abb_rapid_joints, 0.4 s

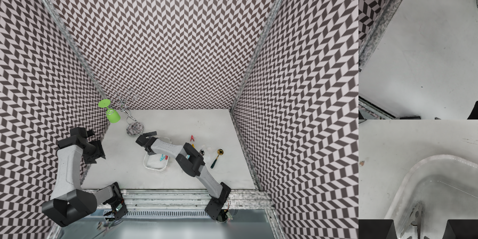R joints 10 130 105 -43 21 42, 286 107 31, 50 12 -86, 23 -97 0, 16. L joints 80 67 68 -74 -2 -5, 173 388 176, 26 15 -95, 51 -86 0, 48. Camera -113 -88 881, 64 2 -77, 0 -100 -2
T_ROB_R: MoveAbsJ [10.0,129.8,105.2,-42.8,21.2,41.7], vmax, fine, tool0;
T_ROB_R: g_MoveTo 16.0;
T_ROB_L: MoveAbsJ [79.5,67.0,68.3,-73.9,-1.5,-4.7], vmax, fine, tool0;
T_ROB_L: g_MoveTo 48.4;

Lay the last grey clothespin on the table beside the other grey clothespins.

T_ROB_R: MoveAbsJ [10.1,131.5,105.7,-42.9,21.3,41.8], vmax, fine, tool0;
T_ROB_L: g_MoveTo 48.3;
